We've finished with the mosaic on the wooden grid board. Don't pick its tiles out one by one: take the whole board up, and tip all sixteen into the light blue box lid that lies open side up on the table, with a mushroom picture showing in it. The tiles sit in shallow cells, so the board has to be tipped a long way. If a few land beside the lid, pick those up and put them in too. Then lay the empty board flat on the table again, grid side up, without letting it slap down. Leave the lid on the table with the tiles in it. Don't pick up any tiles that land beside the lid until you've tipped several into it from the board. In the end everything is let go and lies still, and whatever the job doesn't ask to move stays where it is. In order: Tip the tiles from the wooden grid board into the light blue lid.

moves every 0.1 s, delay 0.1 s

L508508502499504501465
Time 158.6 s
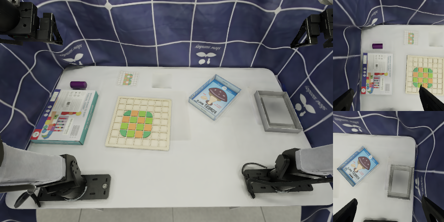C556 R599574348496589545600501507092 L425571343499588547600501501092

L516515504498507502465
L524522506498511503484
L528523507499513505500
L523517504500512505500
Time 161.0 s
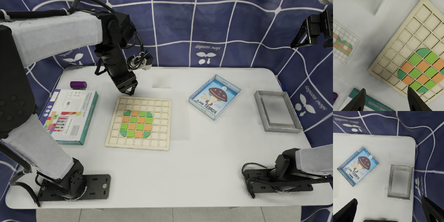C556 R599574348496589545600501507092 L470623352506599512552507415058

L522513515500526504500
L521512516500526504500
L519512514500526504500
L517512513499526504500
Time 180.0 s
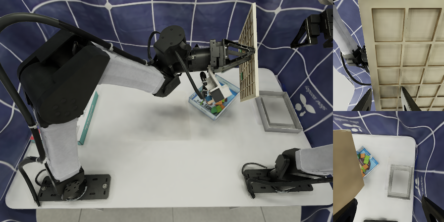C556 R599574348496589545600501507092 L554571335596473490528578556040

L491523498504499498490
L493520500
L492517501502498499490
L492515501503498497490
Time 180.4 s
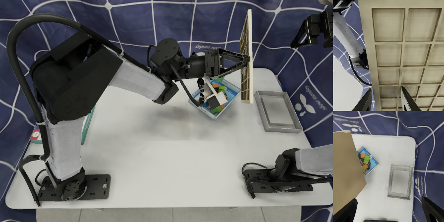C556 R599574348496589545600501507092 L553574332594468487534572560040

L492518502503498497490
L494519504
L495516505498498502490
L495511505498497502490
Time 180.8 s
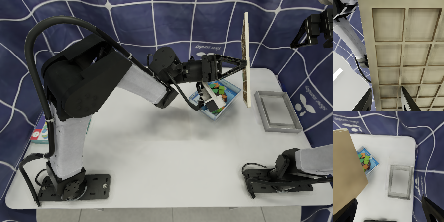C556 R599574348496589545600501507092 L552576331592463484538567564040

L495508505498497502490
L495509506498497502490
L495508506498497502490
L495505506499497501490
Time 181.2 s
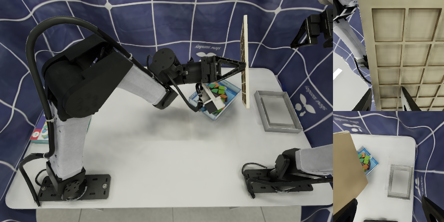C556 R599574348496589545600501507092 L551578331592464485537568563040

L496502505
L498499503
L499498502
L499497501
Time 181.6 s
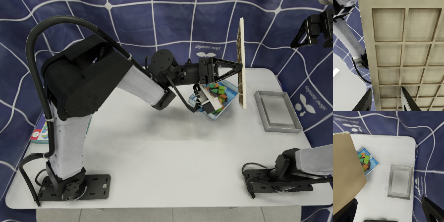C556 R599574348496589545600501507092 L550579332593465486535570563040

L499497501
L500497500
L500497500
L500497500
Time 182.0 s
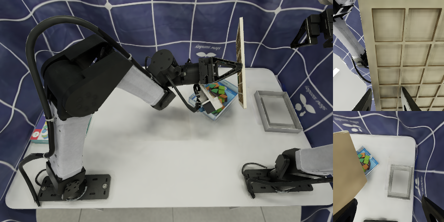C556 R599574348496589545600501507092 L550579333593465487535569563040

L500497499
L500498499
L500498499
L500497499
L500498499
L499497499
L499497499
L499498499
L499498499
L499498499
L499498499
L501494502496498500490
L503491505492497500490
L505487510486494500490
L507484514480491500490
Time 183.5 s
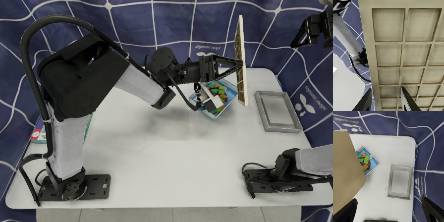C556 R599574348496589545600501507092 L551578334594466491532572562040

L506483518477490498490
L505481518476490496490
L503483521475489494490
L501484524474489493490
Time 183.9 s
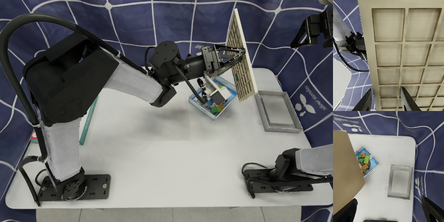C556 R599574348496589545600501507092 L552575340594467510525584548040

L498484525475489491490
L496483525475490490490
L494484525476490488490
L492484525476490486490
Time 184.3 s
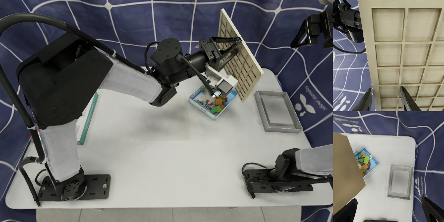C556 R599574348496589545600501507092 L550574349590468531523593530040

L490486524477491485490
L488488524477491484490
L485490523478491482490
L483493522478490481490
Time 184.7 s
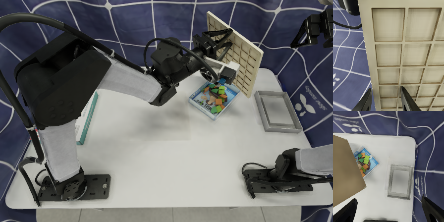C556 R599574348496589545600501507092 L547573357581468549530595512040

L481497521479490480490
L479501519479491480490
L478508516480491479490
L480513513481492480490
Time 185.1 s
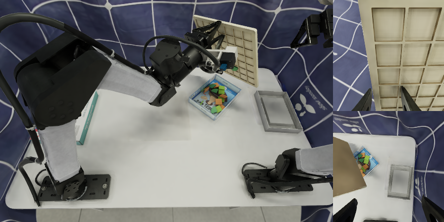C556 R599574348496589545600501507092 L540572363568466565545589500040

L486511510485495484490
L490515507487496486490
L493517504489497487490
L495519503489498488490
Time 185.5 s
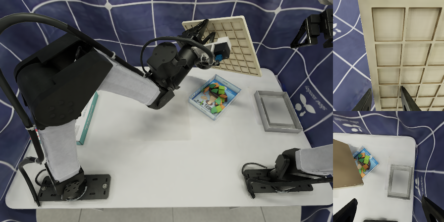C556 R599574348496589545600501507092 L534572367555463575559580496040

L499523502489499491490
L502523501491500493490
L503523500492501494490
L504525500492501494490
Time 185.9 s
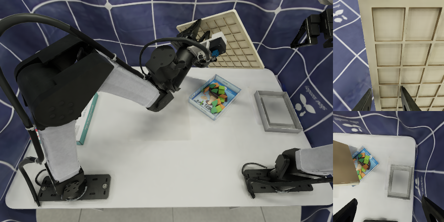C556 R599574348496589545600501507092 L530572368547463580567574495040

L505528500492501494490
L507527500492501495490
L509526500493502497490
L510523499494503498490
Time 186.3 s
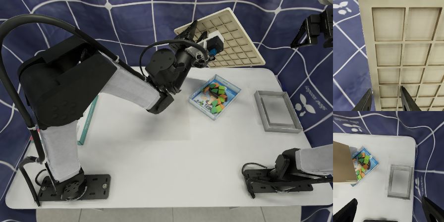C556 R599574348496589545600501507092 L528573368542463583572569495040

L511522499495504499490
L512522498496505500490
L513522498496505501490
L511519498497504501490
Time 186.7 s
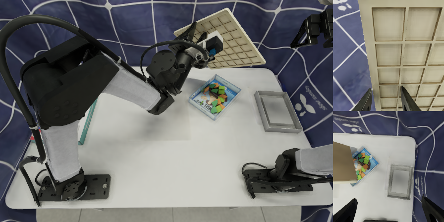C556 R599574348496589545600501507092 L528576369542464584573568493040

L507510498498503500490
L504502498
L502499499
L501498499
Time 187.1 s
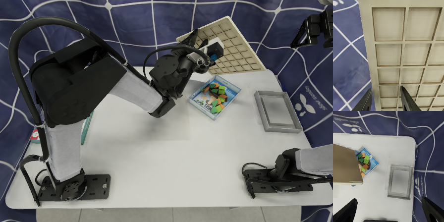C556 R599574348496589545600501507092 L530580368543467584573568490040

L501498499
hold
hold
hold
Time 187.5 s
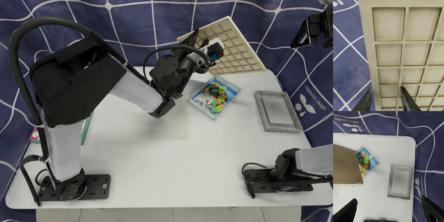C556 R599574348496589545600501507092 L530579368544467583573568489040

hold
L500494501499500502490
L501490502497500503490
L500480503495501505490
L497462502496501502490
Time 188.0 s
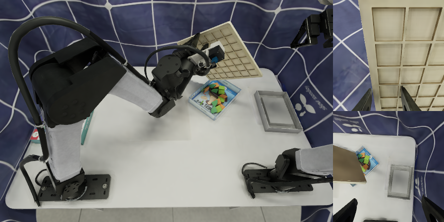C556 R599574348496589545600501507092 L532584369547475585567573484040

L493447501497501500490
L493444502497500498490
L492445502497500498490
L490446502498500498490
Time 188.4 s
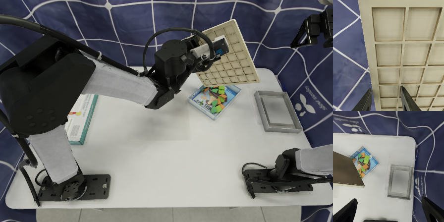C556 R599574348496589545600501507092 L532582369551491586558577473040

L488450503498500498490
L487452504497500498490
L486454503497500498490
L485454502497500498490
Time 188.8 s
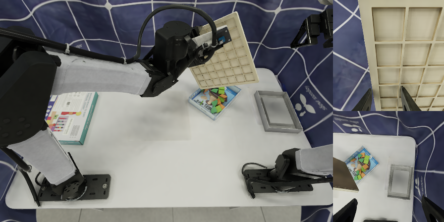C556 R599574348496589545600501507092 L531578369552505585551578464040

L484455501497500499490
L483457501497500499490
L483458501498500499490
L482460501498500499490
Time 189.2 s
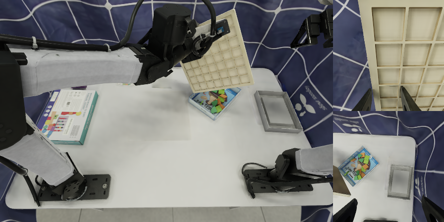C556 R599574348496589545600501507092 L528577369552519583544578455040

L482462500497500499490
L481464499497500499490
L481464499497500499490
L481465498497500499490
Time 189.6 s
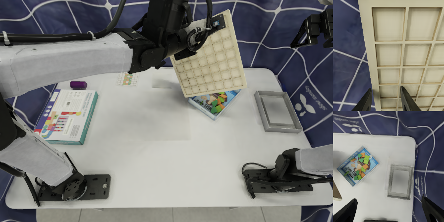C556 R599574348496589545600501507092 L524577368551532580537576446040

L481467498497500500490
L481468498497500500490
L480470498498501500490
L480472498498501500490
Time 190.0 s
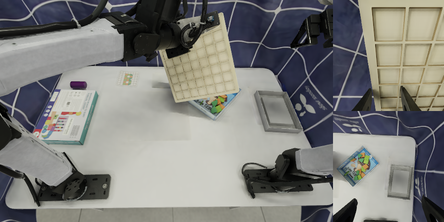C556 R599574348496589545600501507092 L519578367548545575531572438040

L480476497497501501490
L480477497497501502490
L480480497498502502490
L480481497498502502490
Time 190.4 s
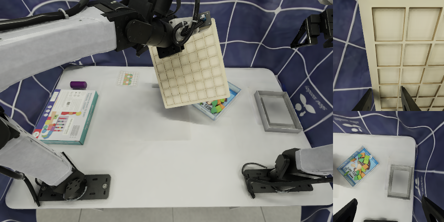C556 R599574348496589545600501507092 L513581365545556569526566430040

L480484496498502503490
L481485496498502503490
L482487496498503504490
L481489497498503504490
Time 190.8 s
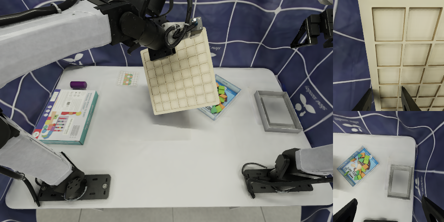C556 R599574348496589545600501507092 L507586363541567562521560423040

L482491497498503504490
L482495497497503504490
L483497497496503504490
L483500498496503505490
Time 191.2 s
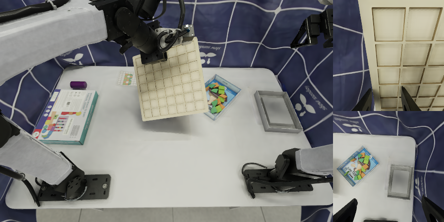C556 R599574348496589545600501507092 L501590361536575555515554417040

L484503499496503505490
L485507500495504506490
L485512500494504506490
L486516500493504507490
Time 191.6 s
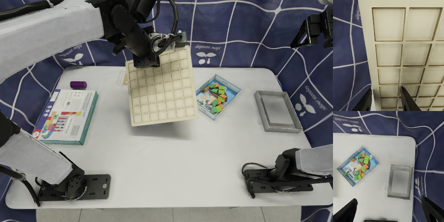C556 R599574348496589545600501507092 L496595359532582548511547413040

L486518500493504507490
L486521498492504508490
L486522498491503508490
L486525498491503508490
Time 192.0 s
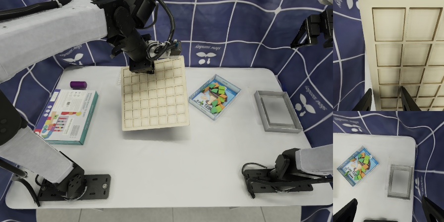C556 R599574348496589545600501507092 L492602358526588540506540408040

L487525499491503508490
L487526498490504508490
L487528497489504508490
L488528498490504508490
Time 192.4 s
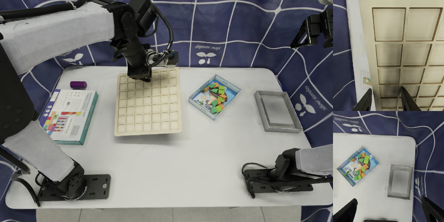C556 R599574348496589545600501507092 L489611356519594530501530405040

L489528498490503508490
L490529498490503508490
L490532499490503509490
L490533500490503509490
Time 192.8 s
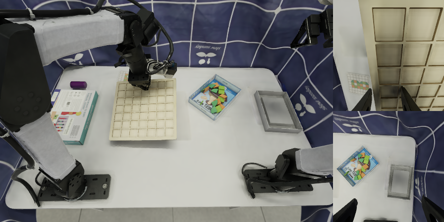C556 R599574348496589545600501507092 L487621355512597519498519402040

L490533501490503509490
L490533502491503509490
L492520504494503507490
L493517505496503506490
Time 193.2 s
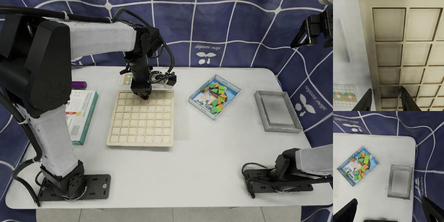C556 R599574348496589545600501507092 L486633354504600507495507400040

L495514507497502505490
L495512506497502505490
L496512506498502504490
L497510507499502504490
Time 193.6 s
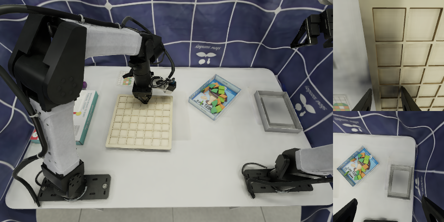C556 R599574348496589545600501507092 L485639354500600502494502400040

L497509507499502503490
L498508507500503502490
L498505507500503502490
L498505506501503502490
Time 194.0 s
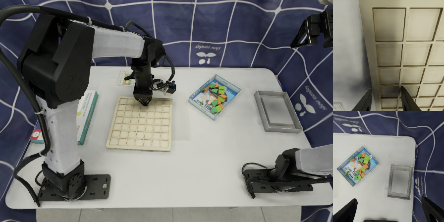C556 R599574348496589545600501507092 L485643354499600500494500400040

L497506504500502502490
L496506504
L495507502499502502490
L495509501499503502490
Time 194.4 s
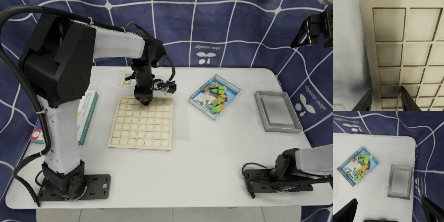C556 R599574348496589545600501507092 L486643355499600501494501400040

L495509501499503502490
L495509501499502502490
L495509501499502502490
L495509500499502502490
L495509500499502502490
L495509500499503502490
L495507500499502502490
L495505500499502502490
L495504500499502502490
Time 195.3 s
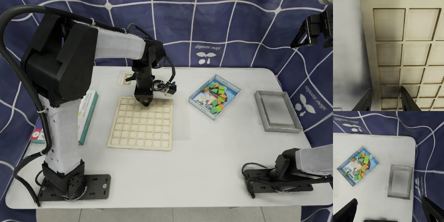C556 R599574348496589545600501507092 L486645355499600501494501400040

L495503500
L495502500
L496502500
L496501501500502502517
L496500501500502502518
L496500501500502502516
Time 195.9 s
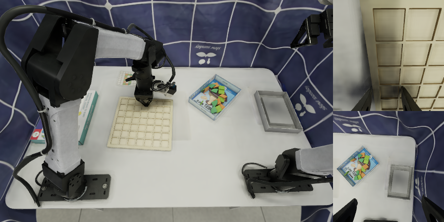C556 R599574348496589545600501507092 L486645356499600501493501400048

L496500498
L496496498498499502500
L497491500498498502500
L497480501498498502500
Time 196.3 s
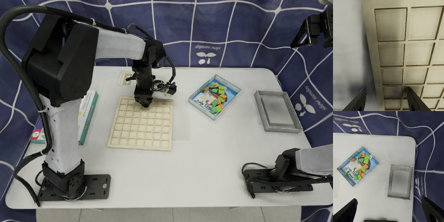C556 R599574348496589545600501507092 L486645356499600502490502400056

L499469505
L496454505502498499500
L491445502504498498500
L481440495505498498500
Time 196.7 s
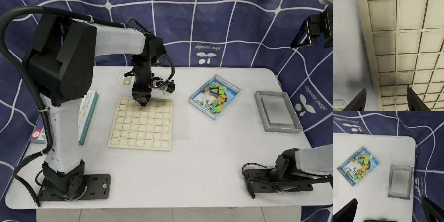C556 R599574348496589545600501507092 L483640354495600496490495401056

L476434494507498496500
L477442495508499496500
L478456494506499497500
L487472494504499498500
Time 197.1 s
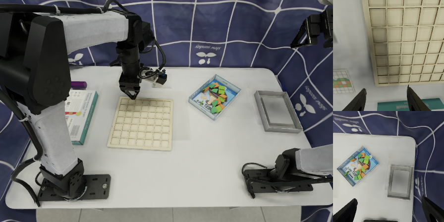C556 R599574348496589545600501507092 L475626352496600499492499400056

L493482493
L497486493
L497486493
L497486493
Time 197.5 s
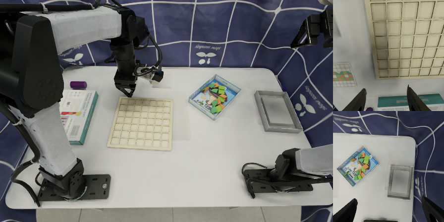C556 R599574348496589545600501507092 L473624352497600500491500400056

L498486493
L498487496
L499492498
L500497499
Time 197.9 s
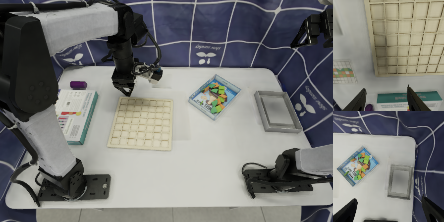C556 R599574348496589545600501507092 L473621351497600501491501400056

hold
hold
hold
hold
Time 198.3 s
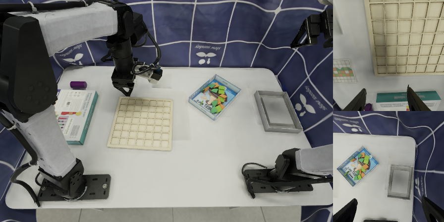C556 R599574348496589545600501507092 L472621351497600501492501400056

hold
hold
hold
hold
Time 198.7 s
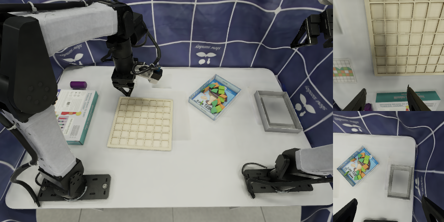C556 R599574348496589545600501507092 L472621351497600501492501400056

hold
hold
hold
hold
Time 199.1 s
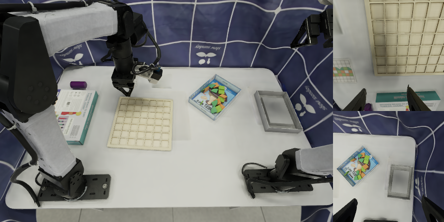C556 R599574348496589545600501507092 L472621351497600501492501400056

done
